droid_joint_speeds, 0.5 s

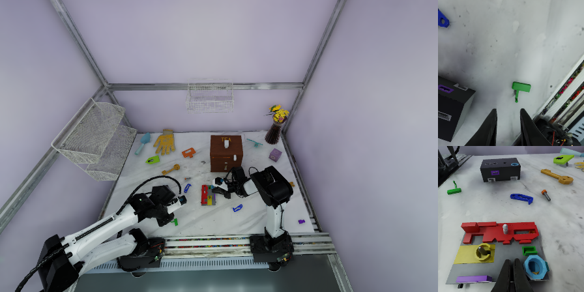R joints 24 112 37 27 -55 -43, 268 -32 24, 2 91 -42, 100 -2 0, 3. L joints -42 57 36 -58 1 17, 126 182 80, 13 -15 -98, -86 -51 -3, 26. Camera -109 -49 904, 63 -2 -78, -3 -100 0

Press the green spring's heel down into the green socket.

[0.00, 0.00, 0.00, 0.00, 0.00, 0.00, 0.97, 0.04, -0.03, 0.00, -0.03, 0.02, 0.09, 0.72]
